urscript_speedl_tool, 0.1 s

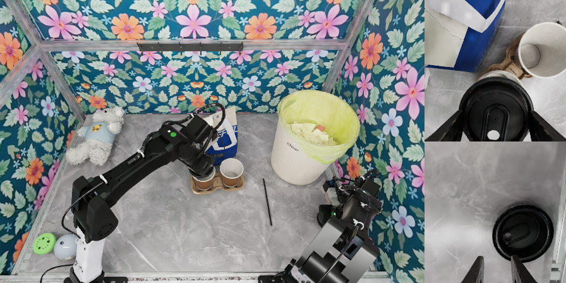R 397 827 315, -2 97 24, 100 2 2, 31. L -37 714 469, 25 91 33, 79 1 -62, 71. Camera 895, 0 78 62, 100 0 0

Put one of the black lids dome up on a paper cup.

speedl(in_tool([0.000, 0.000, 0.000, 0.00, 0.00, 0.00]), a=5) # right
rq_move(171) # right
speedl(in_tool([0.003, 0.003, -0.005, 0.00, 0.02, -0.01]), a=5) # left
rq_move(66) # left
